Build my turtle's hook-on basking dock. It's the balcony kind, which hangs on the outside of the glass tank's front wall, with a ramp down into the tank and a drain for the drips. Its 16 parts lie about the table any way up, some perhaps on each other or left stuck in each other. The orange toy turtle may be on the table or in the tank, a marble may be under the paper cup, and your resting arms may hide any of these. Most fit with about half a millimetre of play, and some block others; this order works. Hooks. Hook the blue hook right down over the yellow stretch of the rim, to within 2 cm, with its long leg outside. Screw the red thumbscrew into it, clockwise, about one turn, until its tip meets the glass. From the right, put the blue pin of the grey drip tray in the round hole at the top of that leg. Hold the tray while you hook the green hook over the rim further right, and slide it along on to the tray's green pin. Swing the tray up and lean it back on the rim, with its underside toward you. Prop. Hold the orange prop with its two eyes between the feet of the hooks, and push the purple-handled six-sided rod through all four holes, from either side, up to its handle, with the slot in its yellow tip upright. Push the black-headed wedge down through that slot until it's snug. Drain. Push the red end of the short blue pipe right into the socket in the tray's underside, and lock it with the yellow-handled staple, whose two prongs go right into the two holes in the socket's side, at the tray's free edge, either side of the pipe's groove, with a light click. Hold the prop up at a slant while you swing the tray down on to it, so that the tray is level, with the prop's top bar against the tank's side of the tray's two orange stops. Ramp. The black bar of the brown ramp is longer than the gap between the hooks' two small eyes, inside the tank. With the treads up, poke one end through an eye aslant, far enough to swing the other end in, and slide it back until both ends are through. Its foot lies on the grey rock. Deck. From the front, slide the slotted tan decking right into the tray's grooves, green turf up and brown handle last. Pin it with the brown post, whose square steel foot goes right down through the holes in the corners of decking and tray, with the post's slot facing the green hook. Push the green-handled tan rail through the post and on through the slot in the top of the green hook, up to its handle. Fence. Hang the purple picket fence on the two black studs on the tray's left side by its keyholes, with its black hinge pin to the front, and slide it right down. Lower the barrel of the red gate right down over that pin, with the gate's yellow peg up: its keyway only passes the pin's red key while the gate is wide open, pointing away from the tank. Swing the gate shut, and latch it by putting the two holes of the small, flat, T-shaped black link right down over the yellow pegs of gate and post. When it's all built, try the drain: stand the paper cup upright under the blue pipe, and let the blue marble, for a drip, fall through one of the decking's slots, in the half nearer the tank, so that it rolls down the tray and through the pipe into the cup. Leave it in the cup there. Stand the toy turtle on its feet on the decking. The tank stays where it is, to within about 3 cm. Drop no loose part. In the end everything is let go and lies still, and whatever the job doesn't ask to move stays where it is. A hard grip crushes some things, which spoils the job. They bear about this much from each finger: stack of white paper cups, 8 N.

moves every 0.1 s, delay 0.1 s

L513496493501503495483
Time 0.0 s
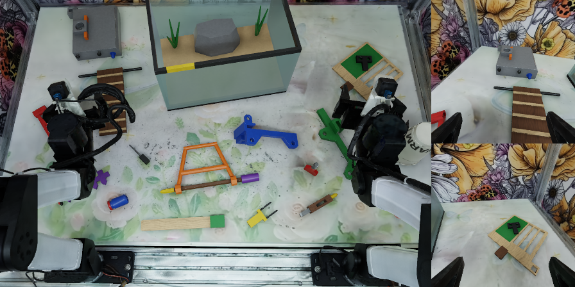C571 R584680341519523595598496482094 L412687344477526594597497525095

L526492486501507491483
L534489482502508488491
L537488480502509485483
L537493480499509484483
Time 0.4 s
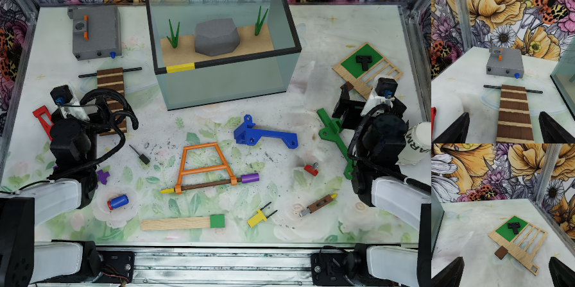C571 R584680341519523595598496482094 L421682340487523596598487517070

L535498479497509484491
L536498478496509484482
L537500477495509484483
L536501478494509485491
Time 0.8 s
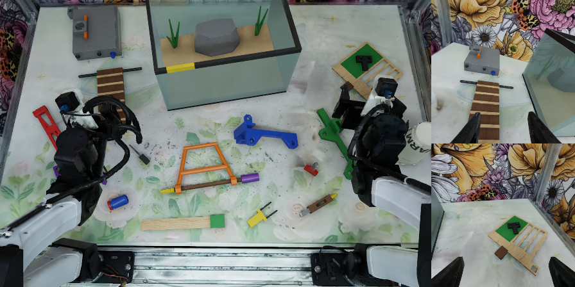C571 R584680341519523595598496482094 L433677333501523597596472505045

L535501477493509485494
L535502477492508485494
L534502477492508485500
L534502478491508485500
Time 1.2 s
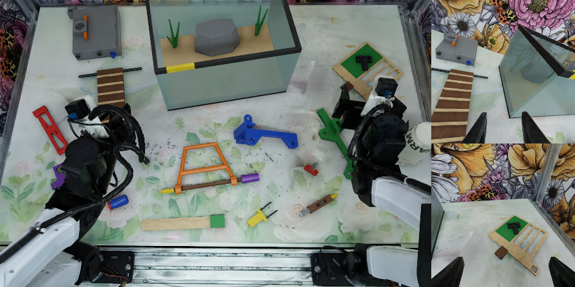C571 R584680341519523595598496482094 L446674326517525595590458494040

L533500480491507485500
L531498483492506486500
L534496486493506485500
L535496489493505484500
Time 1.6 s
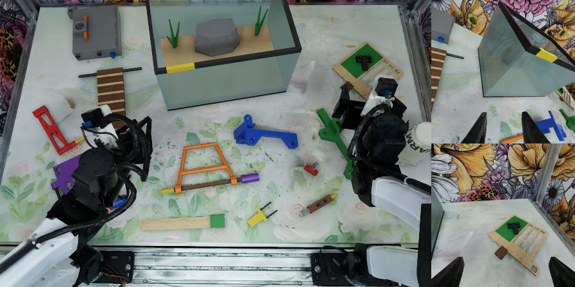C571 R584680341519523595598496482094 L458675319532529590583445489040

L531496492494504486500
L532501496494504486500
L534503499494505485500
L533502501495505485500
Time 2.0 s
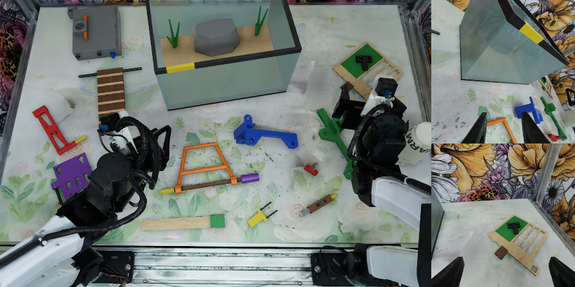C571 R584680341519523595598496482094 L469679315543534584575435488040

L536500503496506483500
L541496504497507481500
L542495504497507482500
L544495503496508481500
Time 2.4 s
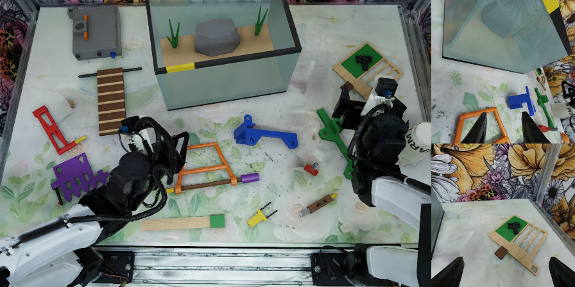C571 R584680341519523595598496482094 L479686314551538577568427491040

L545494504496509480500
L543495504496508481500
L545498502495509482500
L545496502495509482500
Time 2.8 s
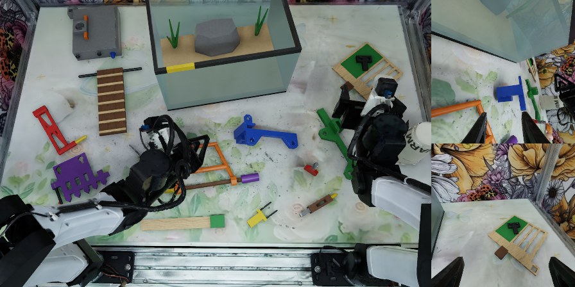C571 R584680341519523595598496482094 L490691313562538569557418494040

L543496502494509483500
L531493502496506487500
L526492501497506489500
L524494501497505490500
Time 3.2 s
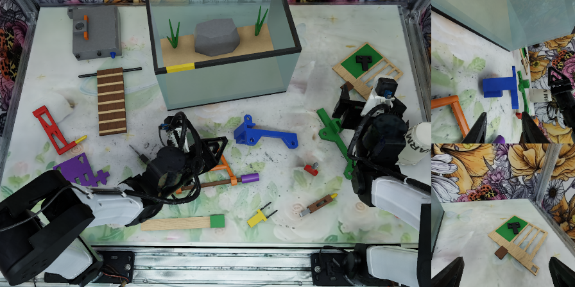C571 R584680341519523595598496482094 L500693313570535562547412496040

L523498501497505492500
L521499500497505493500
L518497500498504493500
L516496501498503494500
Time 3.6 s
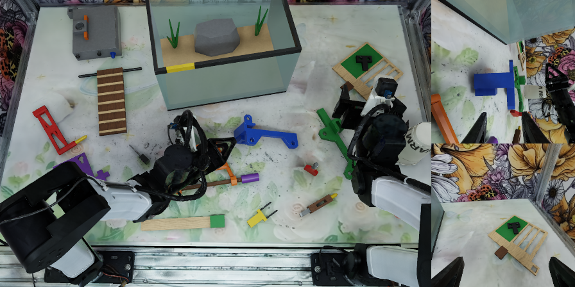C571 R584680341519523595598496482094 L505695313574534558543410499040

L515496501498503495500
L515497501498503495500
L514498501499503495500
L512499500499503496500
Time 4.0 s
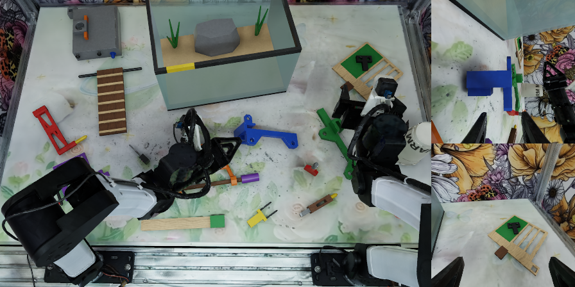C571 R584680341519523595598496482094 L508695313576534555540408500040

L509497500500502497500
L508493501501501497500
L507493502501501497500
L506494502
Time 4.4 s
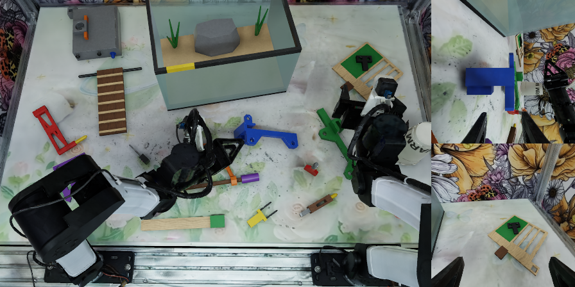C571 R584680341519523595598496482094 L509696312577534554539408501040

L505495502
L505495502
L504496502
L503498501
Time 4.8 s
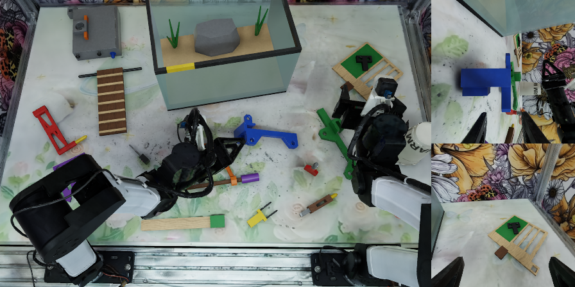C571 R584680341519523595598496482094 L510695313578532554538407500040

L501500500
hold
hold
hold
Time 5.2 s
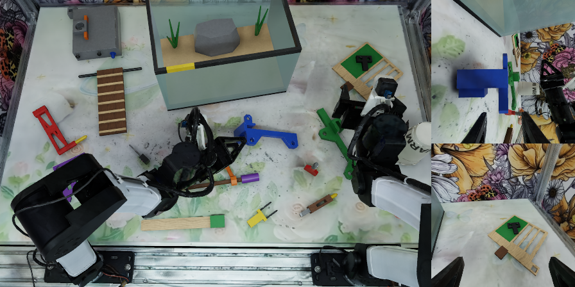C571 R584680341519523595598496482094 L510694313578531554537407500040

L503502505500500501489
L506503509499500501489
L507504511499500502495
L506506509
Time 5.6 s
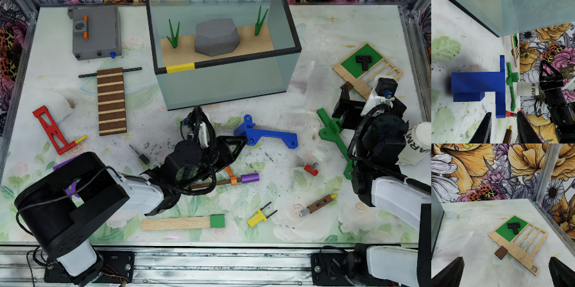C571 R584680341519523595598496482094 L513694315579530553536407499029

L504509507498500503500
L503511506498500503500
L502510506498500503500
L503509506
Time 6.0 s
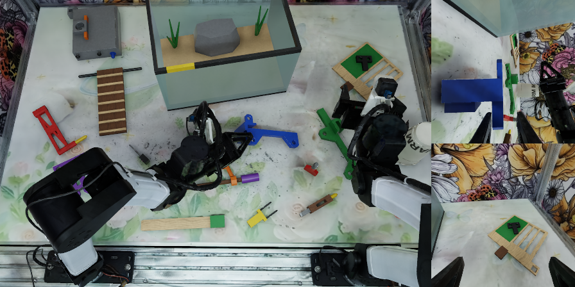C571 R584680341519523595598496482094 L515695316579531553537407500029

L503508506
L501508505
L498508502
L497507501
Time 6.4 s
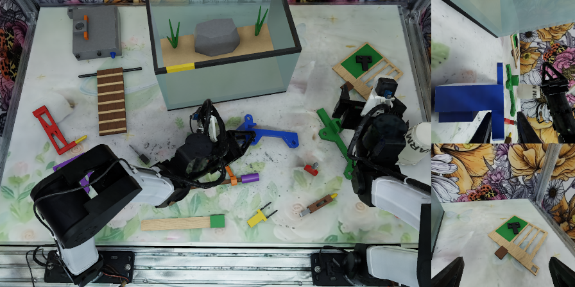C571 R584680341519523595598496482094 L517696318579531552537407500029

L497506501
L497506501
L497505501
L497505501
L497504502
L498502502
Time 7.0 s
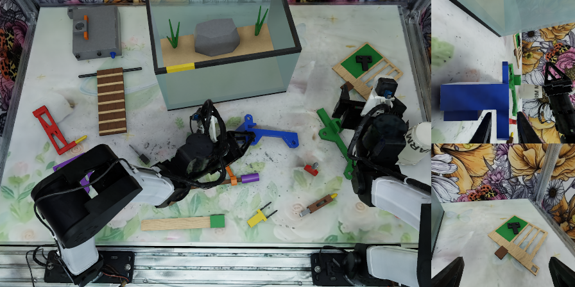C571 R584680341519523595598496482094 L517697317579533552538408501029

L499501502
L499500501
hold
hold
L500499500501500500470
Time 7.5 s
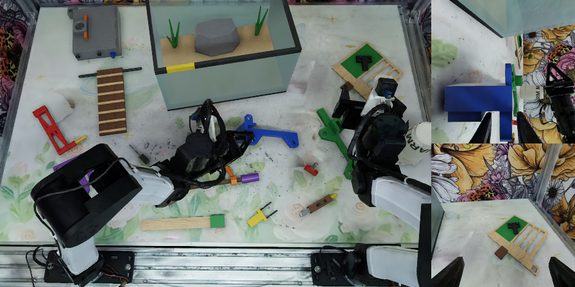C571 R584680341519523595598496482094 L516697318578534552539408501029

L500499500501500500470
L500500500500500500489
L500500500500499500489
L500500500500499500489
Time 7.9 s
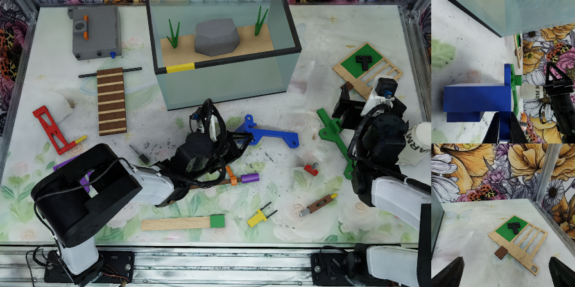C571 R584680341519523595598496482094 L516697318579533552539408501012

L499491500
L499481499
L499466499
L500452500
L502455502502500498490
L503467502503500497490
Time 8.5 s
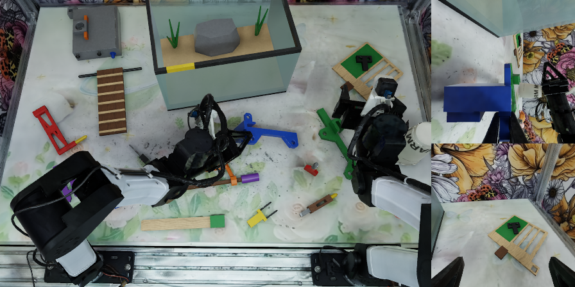C571 R584680341519523595598496482094 L516688317578535552540408502012

L501485501
L500493500
L501490501
L501488501502500497490
